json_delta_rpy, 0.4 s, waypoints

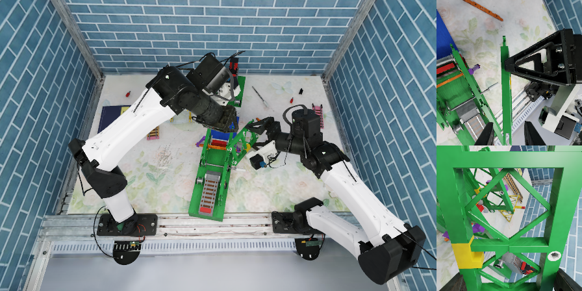R 231 -118 243, 47 74 -48, 39 31 87, 78. L 208 -41 327, 10 -57 -82, -53 -73 44, 31. Camera -171 13 890, 49 -3 -87, -1 -100 2

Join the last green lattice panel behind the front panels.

{"right": {"position": {"x": 0.3, "y": 2.0, "z": 12.8}, "rotation": {"roll": 1.9, "pitch": -2.4, "yaw": -1.7}, "grip": 0.40}, "left": {"position": {"x": 0.2, "y": -0.2, "z": -0.3}}}
